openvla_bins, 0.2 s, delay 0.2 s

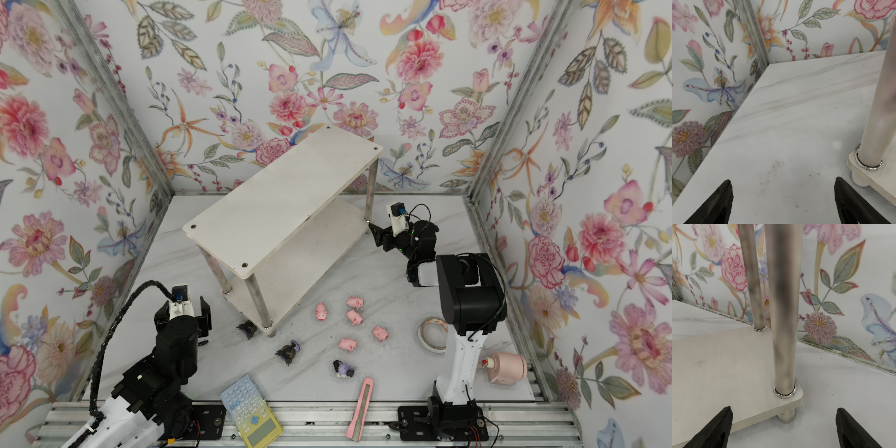R 140 -8 989, -51 -54 68, 86 -38 34, 72. L -371 195 792, -34 -50 80, 93 -5 36, 73. Camera 876, 0 -64 -77

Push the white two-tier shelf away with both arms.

128 127 127 128 128 128 198 147 121 126 134 140 125 197
